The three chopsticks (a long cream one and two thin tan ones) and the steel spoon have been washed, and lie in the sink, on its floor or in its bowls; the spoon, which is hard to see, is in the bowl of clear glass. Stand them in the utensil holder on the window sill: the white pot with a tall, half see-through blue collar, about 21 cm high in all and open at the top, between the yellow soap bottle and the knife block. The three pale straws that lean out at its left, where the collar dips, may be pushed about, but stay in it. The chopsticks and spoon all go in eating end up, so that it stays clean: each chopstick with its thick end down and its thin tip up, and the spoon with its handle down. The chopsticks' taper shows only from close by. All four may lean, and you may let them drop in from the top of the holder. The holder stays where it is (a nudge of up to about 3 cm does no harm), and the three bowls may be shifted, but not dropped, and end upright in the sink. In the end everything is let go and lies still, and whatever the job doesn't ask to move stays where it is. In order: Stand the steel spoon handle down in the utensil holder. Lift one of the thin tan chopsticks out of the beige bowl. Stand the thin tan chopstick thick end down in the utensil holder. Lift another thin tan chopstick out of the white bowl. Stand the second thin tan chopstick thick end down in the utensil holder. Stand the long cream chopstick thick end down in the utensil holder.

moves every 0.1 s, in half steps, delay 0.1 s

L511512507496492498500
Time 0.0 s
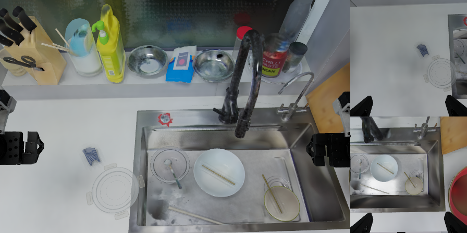C557 R585640320499589546600501501094 L409639323500588547600501499095

L523526512490484497500
L554550523482480494491
L575574531475476492491
L597592535468476493490
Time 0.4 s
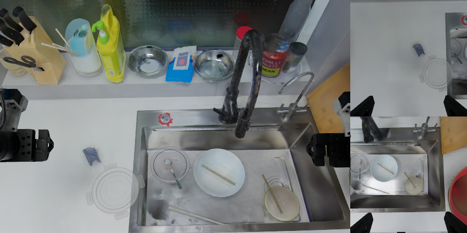C557 R585640320499589546600501501094 L418644326501591541600498500086

L609600536468474493494
L618604533468474495491
L620604529468474495494
L620606525470474495491
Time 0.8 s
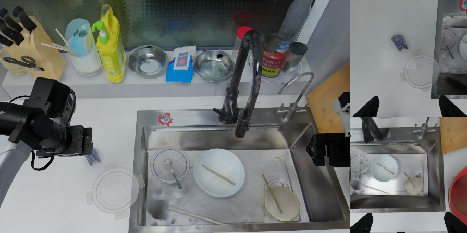C557 R585640320499589546600501501094 L439661331503597523600496505075

L620606523470474495494
L621602519476472498491
L623600517478472498494
L622600507480474500491
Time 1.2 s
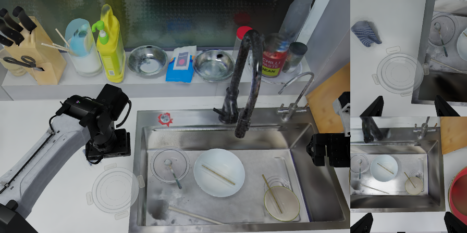C557 R585640320499589546600501501094 L457678334501600509599498512066

L620604503482474502494
L617608497480474502491
L615610496478476502494
L610614506474476498491
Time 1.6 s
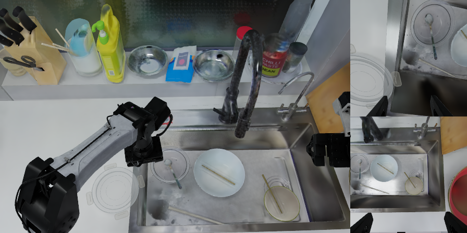C557 R585640320499589546600501501094 L480698336500600498598501520053

L605618512472476493494
L587618518473478491491
L569616518475480490494
L543600508479486492500
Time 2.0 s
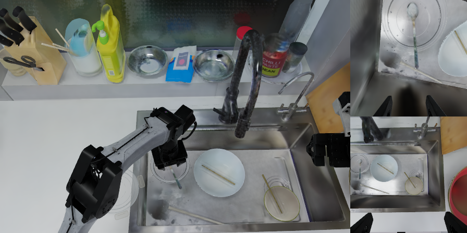C557 R585640320499589546600501501094 L495715341504599490596499528043

L526584500484488495500
L505558486486494501500
L495540484490496503500
L491522485491496505500
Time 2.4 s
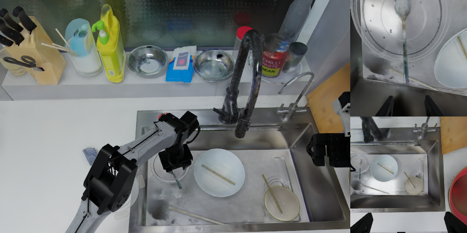C557 R585640320499589546600501501094 L500729342508598485595497531042

L489516485491498505500
L488516481489498507500
L486516481489498507500
L486516481489498507500
L486514481489496507500
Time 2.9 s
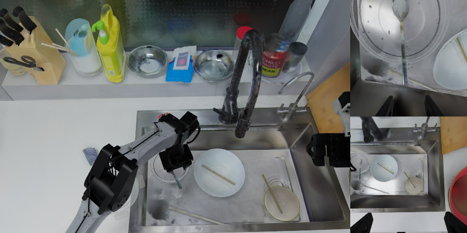C557 R585640320499589546600501501094 L500729343508599485595497531042

L488512481491498505500
L489506485491498505500
L493502489496498504500
L495502491
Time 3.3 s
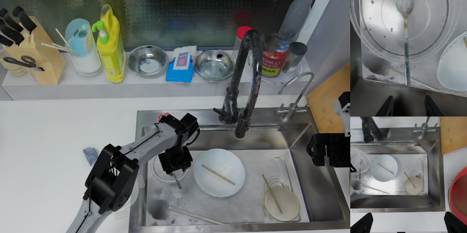C557 R585640320499589546600501501094 L499730341507598482595499532042

hold
hold
hold
L506514503504498498500
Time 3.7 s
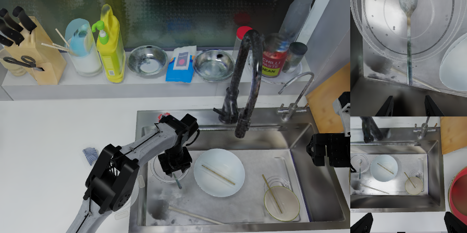C557 R585640320499589546600501501094 L498730340506598481595501533042

L513528507506498497500
L518552504509498495500
L524568502511498493500
L523584492508498497500
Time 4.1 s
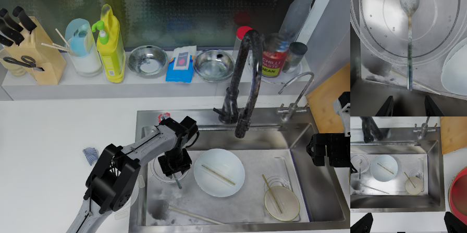C557 R585640320499589546600501501094 L498736339506598482594500534042

L521588490508500497500
L519574494506500497500
L514560497506500499500
L514538503506500497500
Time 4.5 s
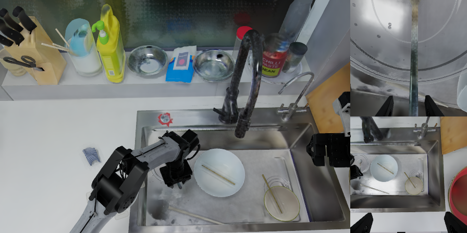C557 R585640320499589546600501501094 L499748336505598481594502534042

L510526503504500498500
L508514503504502498478
L508510505504502498478
L510506505504502498488
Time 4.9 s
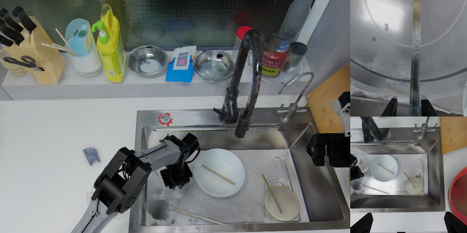C557 R585640320499589546600501501094 L499751335505598481594502535026

L510506505
L508506505
L508504505
L505500507504500498480
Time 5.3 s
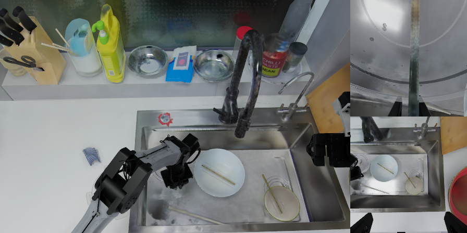C557 R585640320499589546600501501094 L500752335505598481594501534020

L503498506504500498480
L502498504502500500492
L500498504502500500491
L500498504502500500491
R501510510502494498500 L492476499500500504491
R500518520506488499500 L485452493497500508491
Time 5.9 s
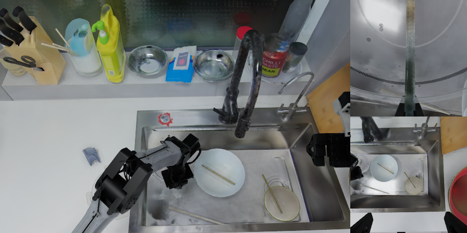C557 R585640320499589546600501501094 L500752335506598482594501534009

R504542526506482497500 L480408494501498512491
R505554531508478497500 L478362498505498514491
R505568531508474497500 L473314508519496514491
R505572531508472497500 L469290513531496515491
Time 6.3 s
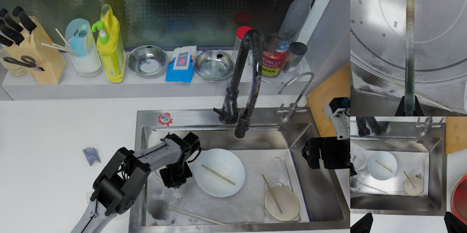C557 R586652323496590543600501508094 L498741335500599484594505535009

R505576531510470497490 L452288516541500516491
R505578531510470497490 L440300521547502516491
R505580531510470497489 L425316531551506515491
R505580533510470497494 L418324545553510511491
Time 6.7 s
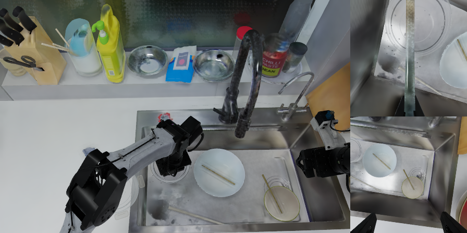C557 R588666324492591541598501518084 L494714338497600504594502535009

R505586533510470497490 L414330562555514509491
R507592531510472497493 L415334579556518505491
R505592529510472497490 L409338596558518505491
R505590529510472497493 L406342602558520507491
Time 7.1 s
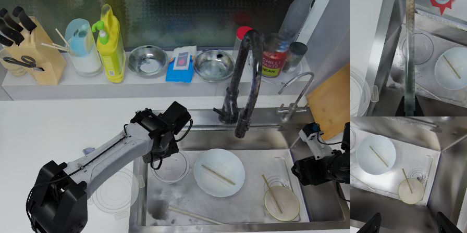C557 R589682325488591539596500529072 L483690345495596529595496530009

R505588531512472497490 L410344604557520509491
R503592528512472497493 L412342604557522509491
R502592526512472497490 L414338609560520507491
R502592526514470497493 L415326613564518506491
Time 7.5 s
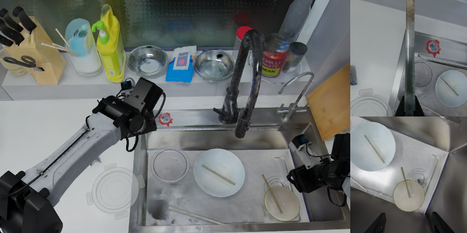C557 R590699327485592537592499539059 L469672360495586550597493521009

R500592524514470497490 L419314617570516504491
R500592522514470497494 L423306617574514503491
R494586522512474499490 L421304619578514505491
R490580519510478501493 L421300619580512505491
